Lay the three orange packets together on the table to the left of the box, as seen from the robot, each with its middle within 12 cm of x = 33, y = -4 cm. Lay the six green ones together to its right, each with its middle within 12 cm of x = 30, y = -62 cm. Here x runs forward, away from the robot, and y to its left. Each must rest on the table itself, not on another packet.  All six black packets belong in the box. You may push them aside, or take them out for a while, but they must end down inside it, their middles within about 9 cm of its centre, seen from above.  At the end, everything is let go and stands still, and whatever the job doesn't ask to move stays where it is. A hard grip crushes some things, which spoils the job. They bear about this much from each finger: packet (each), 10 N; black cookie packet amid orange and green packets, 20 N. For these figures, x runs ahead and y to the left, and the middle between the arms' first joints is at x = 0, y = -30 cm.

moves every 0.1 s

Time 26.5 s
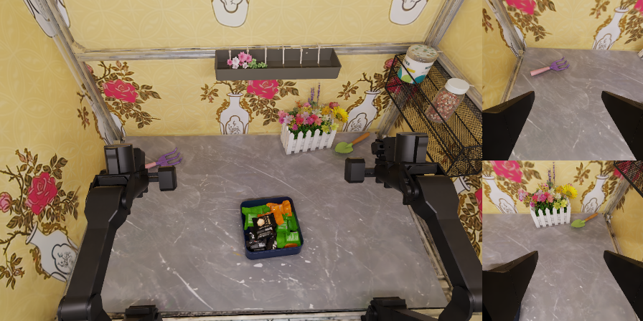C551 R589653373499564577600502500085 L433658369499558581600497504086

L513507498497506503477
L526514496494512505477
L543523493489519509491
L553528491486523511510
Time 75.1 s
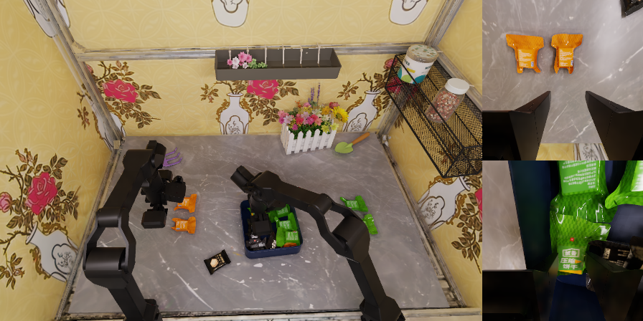C551 R514724369498598521509521403031 L438696360508600497504497400044

hold
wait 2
R499496499
R495491499
R497485498
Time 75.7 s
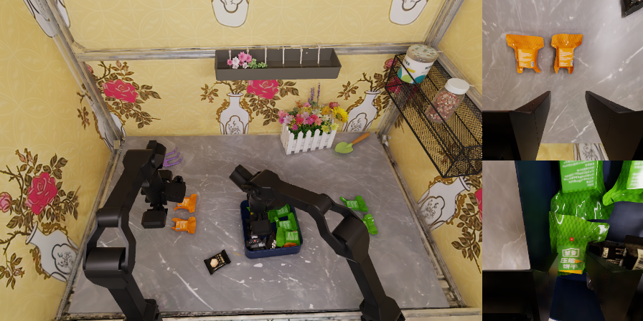C551 R513722369498598521509521403031 L438696360508600497504497400044

R499482497
R500471494
R500461492
R501462491
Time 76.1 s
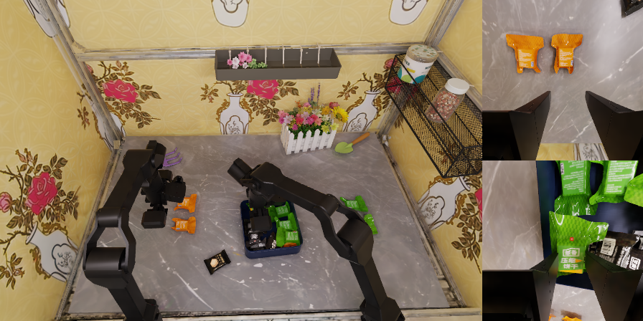C551 R513710367498598521509521403031 L438696360508600497504497400044

R501467493
R500482497
R499493499
hold
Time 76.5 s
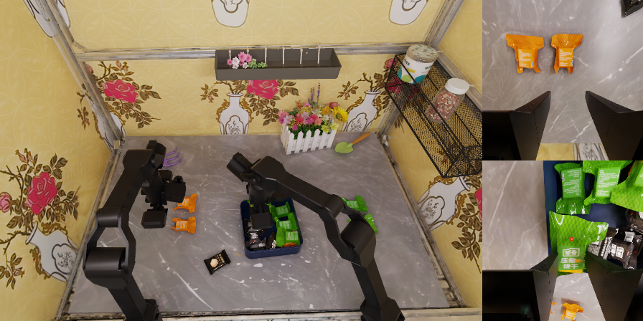C551 R513703365498598521509521403031 L438696360508600497504497400044

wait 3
R514500495
R528499490499501501500
R545500485497501501500
R555500481496501502500
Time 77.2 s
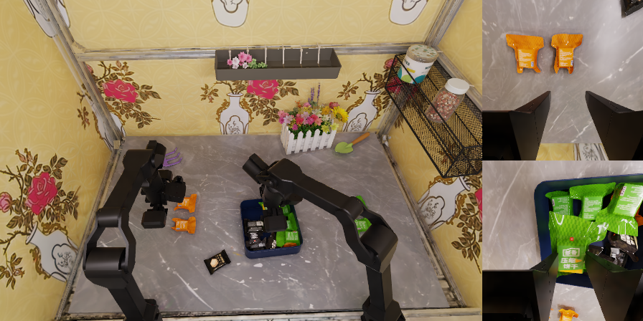C551 R526703361497598519507519402031 L438696360508600497504497400044

R561501478496501502500
R562500478496501501500
R562500478496501501500
R562501478495501502500
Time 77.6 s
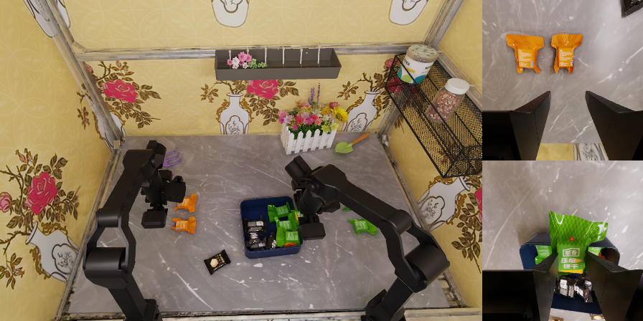C551 R551702353495599513504514401031 L438696360508600497504497400044

R562500478495501502500
R561500478496501501500
R561500477496501501500
R562500478496501502500
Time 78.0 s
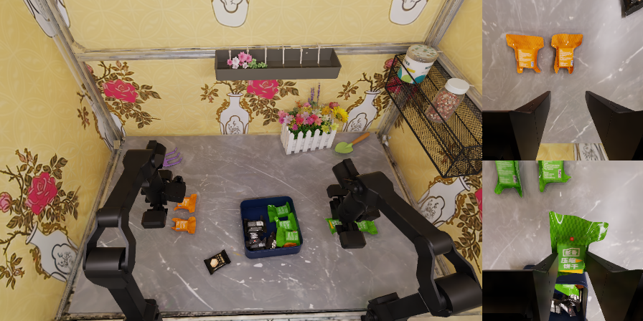C551 R576701344492599507502508400031 L438696360508600497504497400044

R561506478496501502500
R559512478496501502500
R548530482496501501500
R537544486496501502500
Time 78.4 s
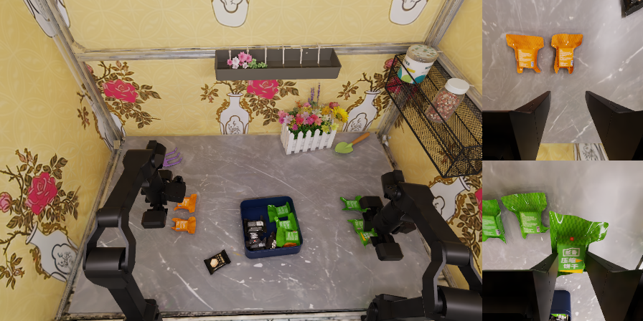C551 R598709336489599502500502400031 L438696360508600497504497400044

R520546492496501501500
R509539496
R501527499
R500519499
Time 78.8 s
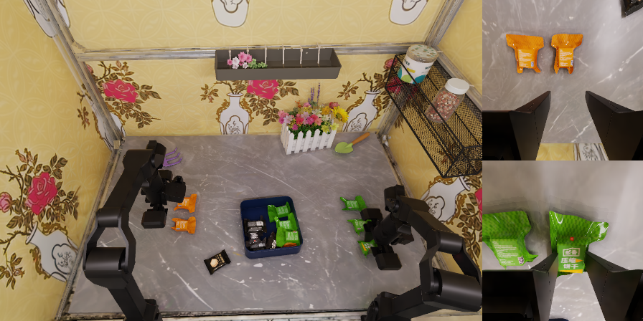C551 R601723335489599501500500400031 L438696360508600497504497400044

R500509500
R500503499
hold
hold
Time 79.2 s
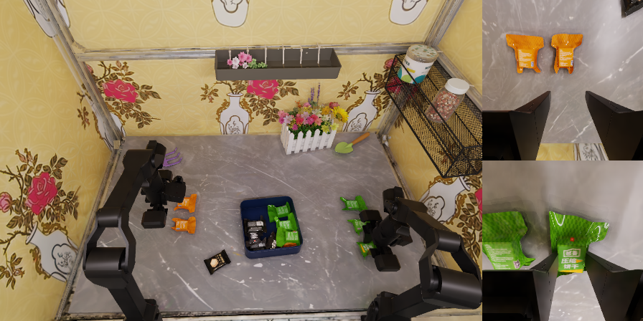C551 R601724335488599500500500400031 L438696360508600497504497400044

hold
R500499499500500501513
R500498500500500501513
R500499500500500500508
hold
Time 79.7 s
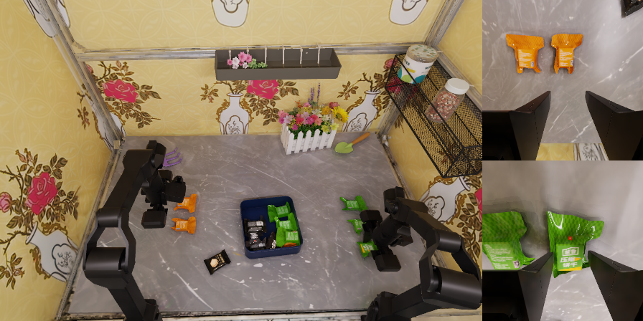C551 R601724335488599500500500400043 L438696360508600497504497400044

hold
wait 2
R500485500
R500470500
R492453501
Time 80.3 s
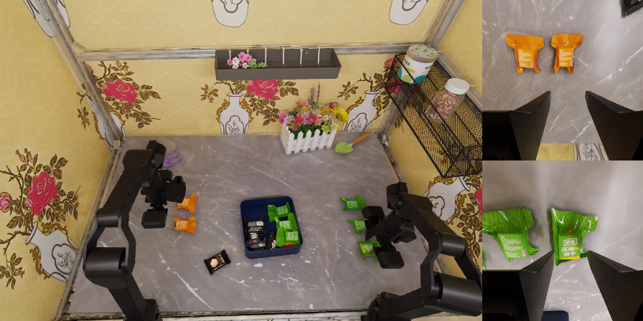C551 R601716335488599500500500400043 L438696360508600497504497400044

R484444503500500498500
R463455506500501497500
R447472509500502497500
R437490511500502498500
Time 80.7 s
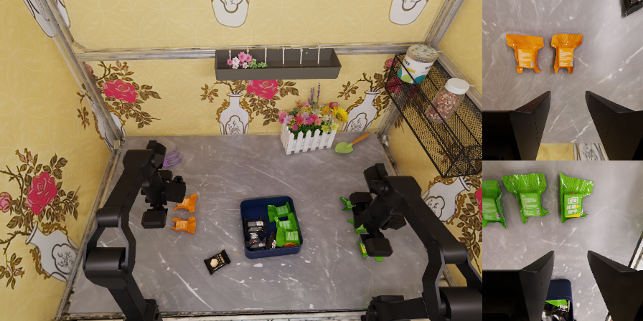C551 R585701338492600500499500400043 L438696360508600497504497400044

R435498511501502498500
R434503511501501497500
R434503511500501497500
R435503511500502497500
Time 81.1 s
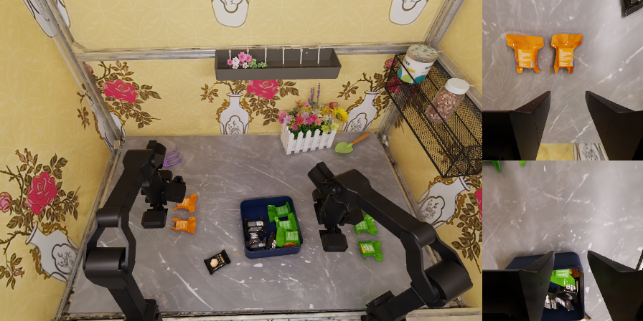C551 R558702341497600500498500400043 L438696360508600497504497400044

R436503511500502498500
R449503509
R461502507500501499500
R480501504
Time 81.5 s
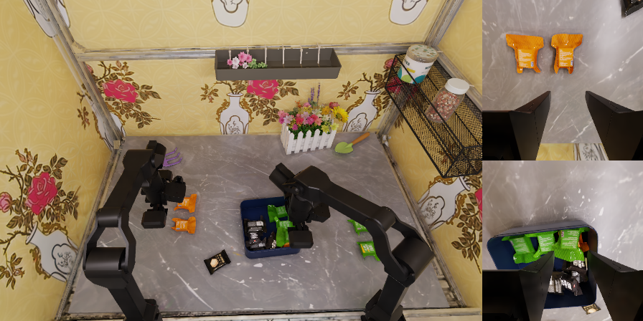C551 R540703344499600500496500400043 L438696360508600497504497400044

R494500501
hold
hold
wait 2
R499510501501500498500
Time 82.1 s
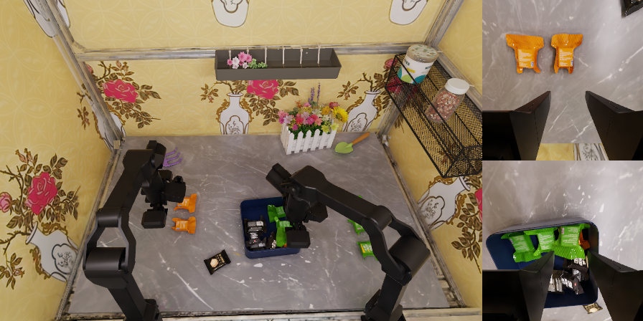C551 R539704345500600500496500400043 L438696360508600497504497400044

R499522500500500496500
R500528500500500496500
R500528501500500497500
R500521500
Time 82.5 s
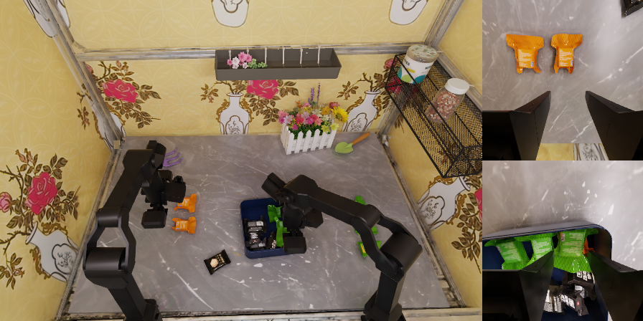C551 R539714345505600501496501400043 L438696360508600497504497400044

R500514500
R501511501
R501512500
R501507500
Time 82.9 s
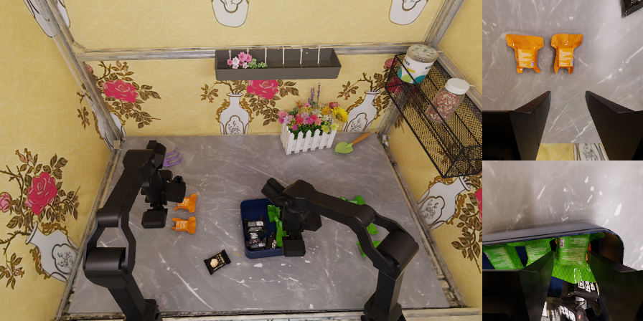C551 R539718344505600501496501400043 L438696360508600497504497400044

R501503500
hold
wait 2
R500500500500500500486
R500500500500500500486
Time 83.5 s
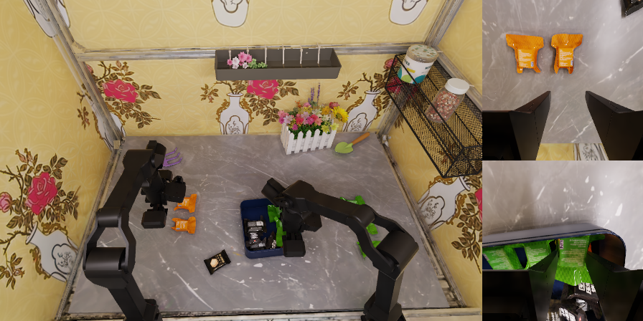C551 R540719344505600501496501400032 L438696360508600497504497400044

R500500501500500500495
hold
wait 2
R500495500
R499488500
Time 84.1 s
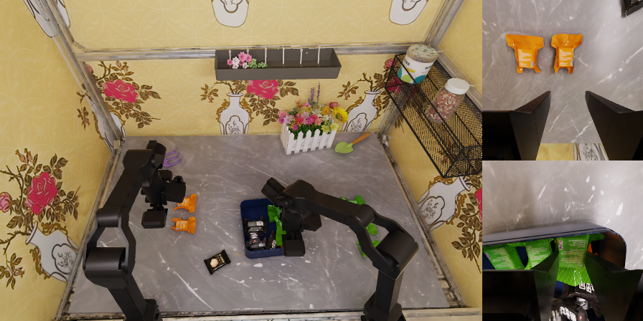C551 R539718345505600501496501400030 L438696360508600497504497400044

R499480500
R499475500
R498469500
R498465500
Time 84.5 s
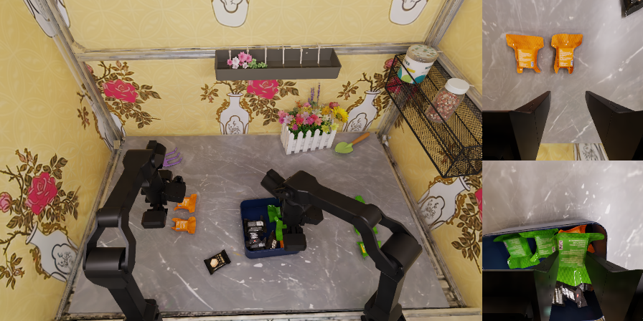C551 R539707345505600501496501400030 L438696360508600497504497400044

R499478500
R500492499
hold
hold
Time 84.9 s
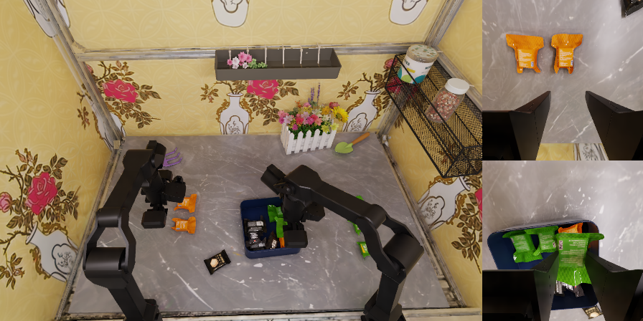C551 R539703345505600501496501400030 L438696360508600497504497400044

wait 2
R511500507
R521500515500499501500
R536500525500499502500
R544500531500498503500
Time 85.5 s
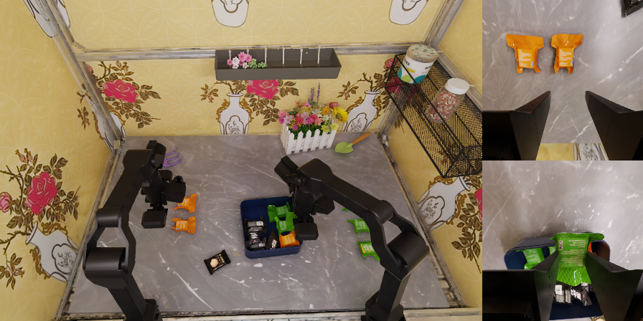C551 R549703352503600500497500400030 L438696360508600497504497400044

R550500535500499504500
R550500535501498504500
R549504535500498503500
R549507535500498503500
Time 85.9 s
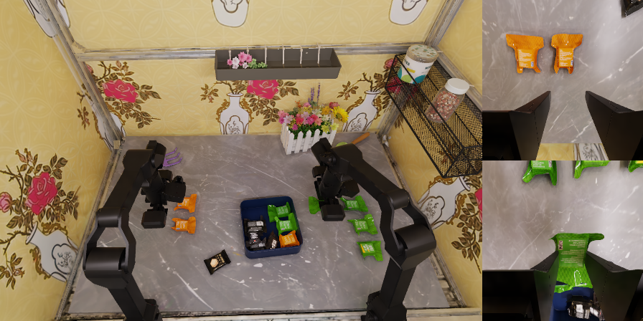C551 R569705366498600500499500400030 L438696360508600497504497400044

R542523530500499503500
R536536525501499503500
R520539515
R510534507500499502500
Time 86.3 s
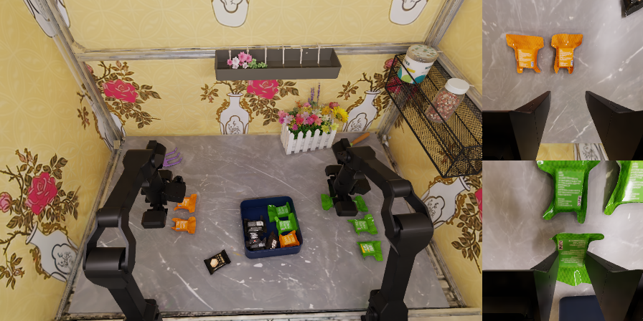C551 R581718374494600501500501400030 L438696360508600497504497400044

R501525502
R501518501
R500508501
R500503500
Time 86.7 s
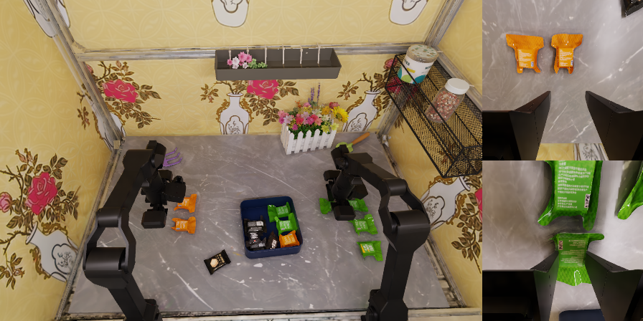C551 R581724375493600500500500400030 L438696360508600497504497400044

hold
hold
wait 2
R500498500500500500514
R500497500500500500514
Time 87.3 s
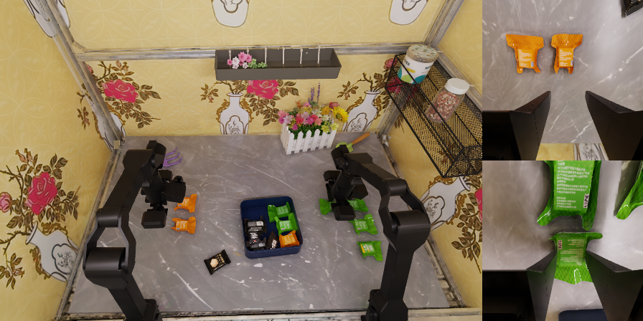C551 R581723374493600500500500400041 L438696360508600497504497400044

R500498500500500500508
hold
hold
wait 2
R499487501
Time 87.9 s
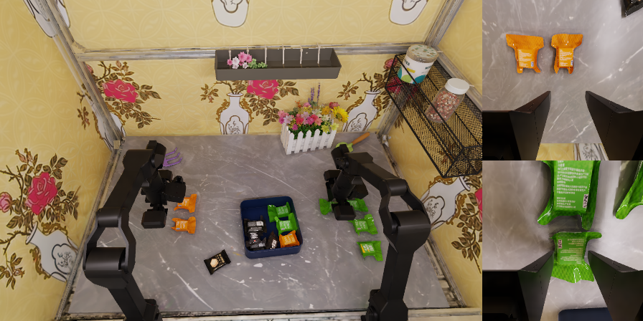C551 R581723375493600500500500400044 L438696360508600497504497400044

R499474500
R492457497501499499500
R483448493
R465459486500498498500
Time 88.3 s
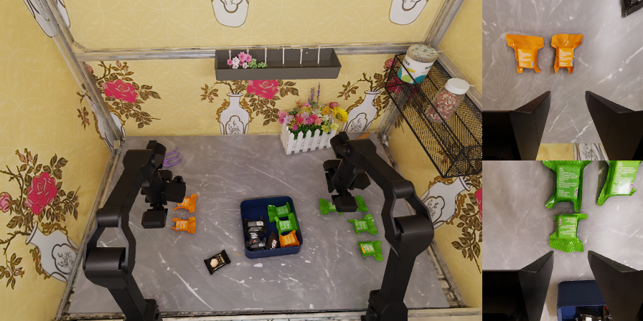C551 R576706373494600500502501400044 L438696360508600497504497400044

R452475480500497498500
R444493477500496498500
R443500476500498499500
R444504476500498498500
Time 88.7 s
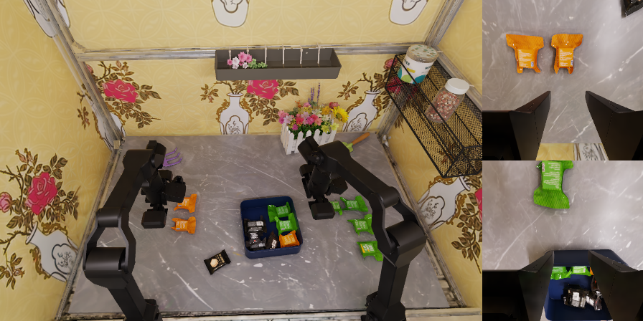C551 R554702364497600500506501400044 L438696360508600497504497400044

R444503476500497498500
R456503481
R467502487500499499500
R484501494
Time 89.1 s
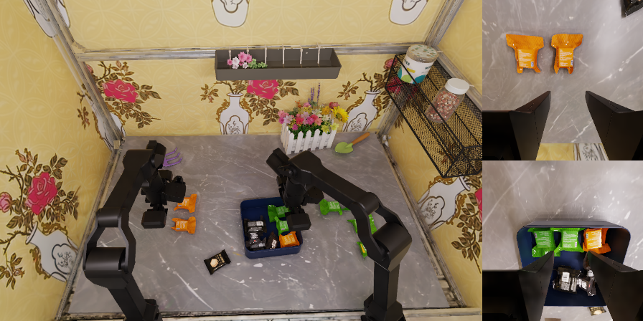C551 R538703357499600501509501400044 L438696360508600497504497400044

R495501498
hold
hold
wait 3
R500514500501500500500
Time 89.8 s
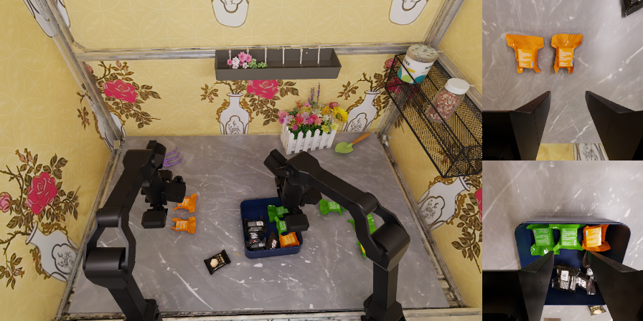C551 R538704357500600501509501400044 L438696360508600497504497400044

R500527499502500500500
R500538500
R500540500502500500500
R500531500
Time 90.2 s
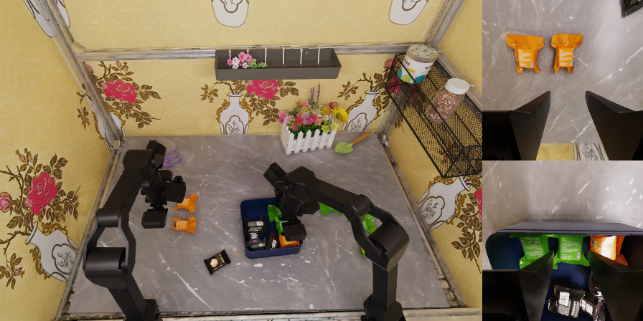C551 R538718356500600504509504401044 L438696360508600497504497400044

R500520501
R499513502
R499514501
R499508500
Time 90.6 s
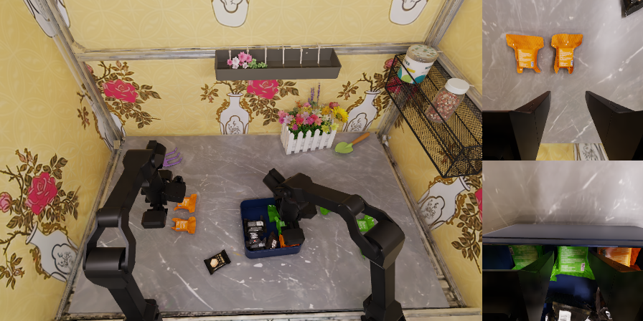C551 R538724356500600504509504401044 L438696360508600497504497400044

R501503500
hold
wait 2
R499499500500500501486
R500500500500500500486
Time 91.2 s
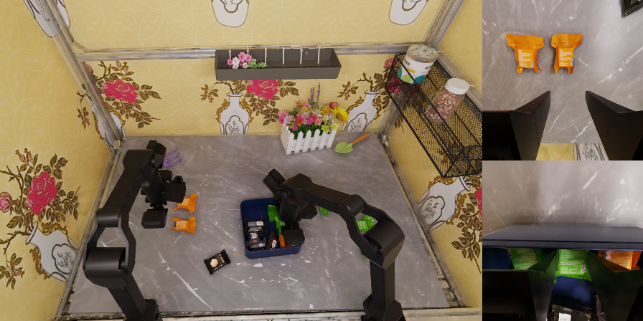C551 R538724357500600504509504400032 L438696360508600497504497400044

R500500500500500500495
hold
hold
hold
R500495499
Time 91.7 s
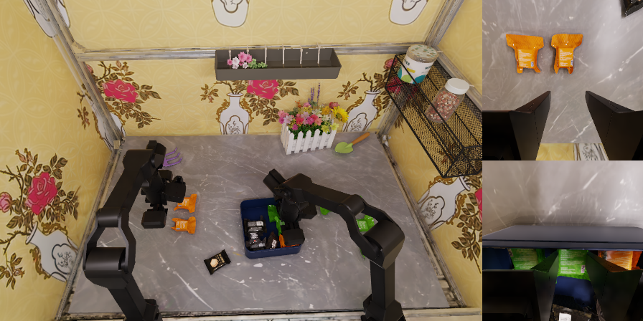C551 R538724357500600504509504400030 L438696360508600497504497400044

R500490499
R500484500
R500482500
R500471499
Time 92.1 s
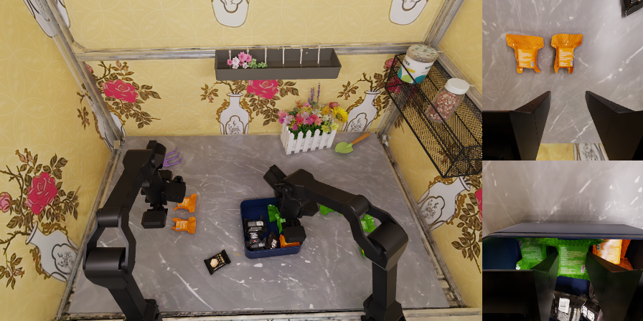C551 R538718356500600504509504401030 L438696360508600497504497400044

R500462500
R499461499
R500467499
R499482500
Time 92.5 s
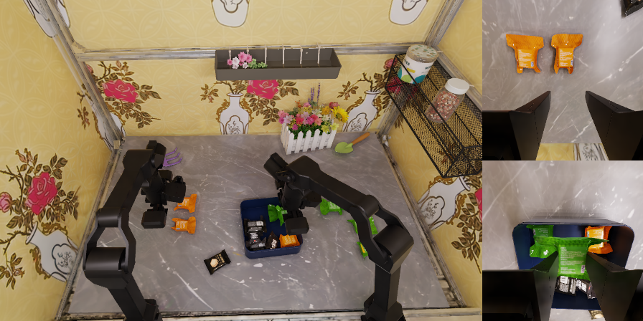C551 R538704356500600504509504401030 L438696360508600497504497400044

R500494500
hold
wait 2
R514501499
R529501500500502500500
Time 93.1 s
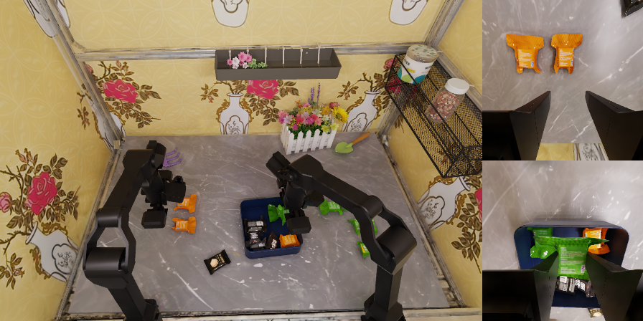C551 R541704356500600503508503400030 L438696360508600497504497400044

R547500499499503500500
R558499499499503499500
R564504498499503499500
R563507499499503499500
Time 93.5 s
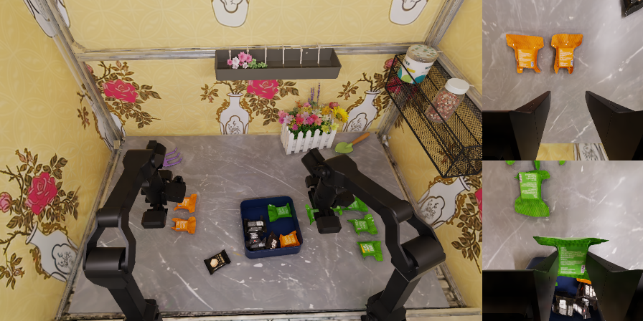C551 R564704356500600502504502400030 L438696360508600497504497400044

R553525499499503500500
R544539499499503500500
R525543498
R512538499
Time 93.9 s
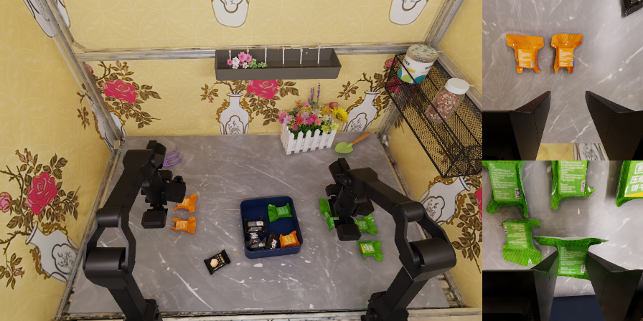C551 R579718355500600500501500400030 L438696360508600497504497400044

R502527500
R501518500
R500508501
R500503500
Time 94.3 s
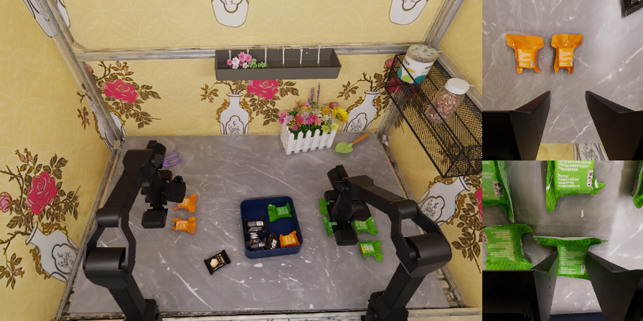C551 R579725355500600500500500400030 L438696360508600497504497400044

hold
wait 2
R500498501500500499514
R499498500500500499514
R499498500500500500507
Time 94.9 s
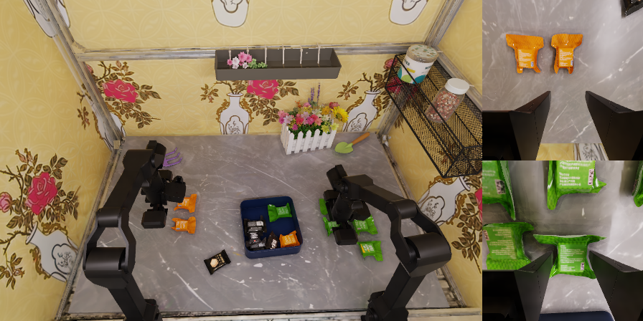C551 R579724355500600500501500400045 L438696360508600497504497400044

hold
hold
hold
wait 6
R500488500
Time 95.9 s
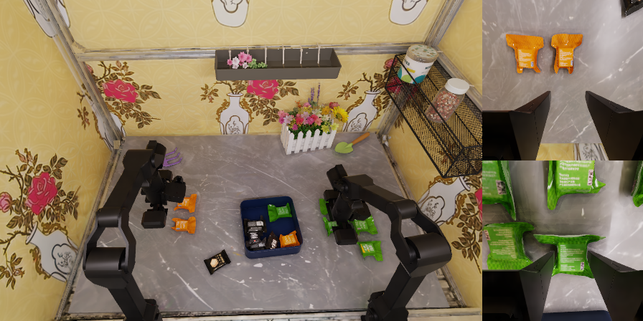C551 R579723355500600501501501400043 L438696360508600497504497400044

R500475501
R495458502502499500500
R489448503503497501500
R470455509504495501500
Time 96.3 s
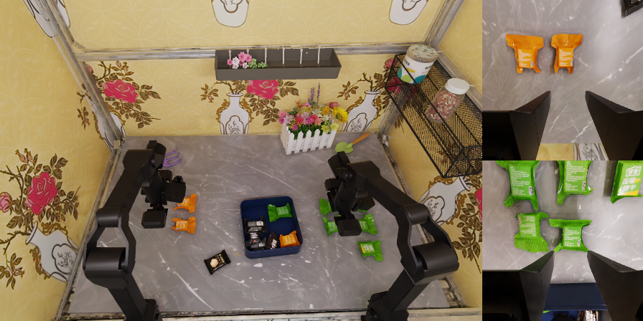C551 R576707356500600503504503400043 L438696360508600497504497400044

R456468513505495501500
R445486515505496501500
R443497516504496501500
R443504516504495500500
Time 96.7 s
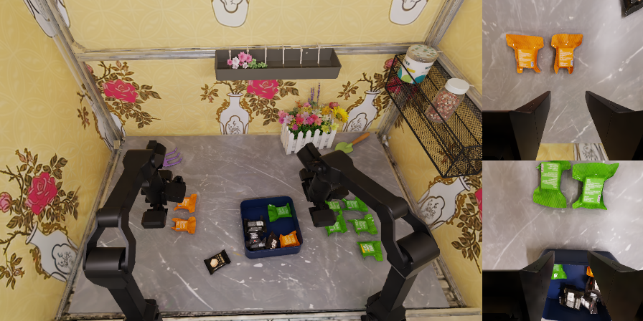C551 R554702363498600509510510401043 L438696360508600497504497400044

R444504517505495501500
R456503513504496501500
R466502509502498500500
R483502505
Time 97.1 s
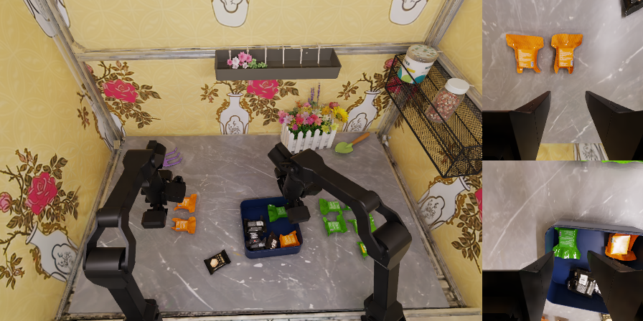C551 R538703367497599514515514402043 L438696360508600497504497400044

R495501502
hold
hold
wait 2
R499514502499500498500
